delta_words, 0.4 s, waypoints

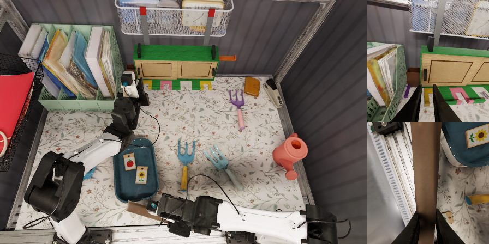R 12 806 47, -32 95 -2, 25 11 96, 25. L -137 657 510, 6 2 100, 99 -9 -6, 22. Camera 908, 5 89 46, 100 -5 0

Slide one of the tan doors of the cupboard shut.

R right 17 up 53 away 41 tipnear 6 cw 4 tipleft 15 close 25 L right 10 down 6 near 21 tipnear 8 cw 14 tipright 11 close 1
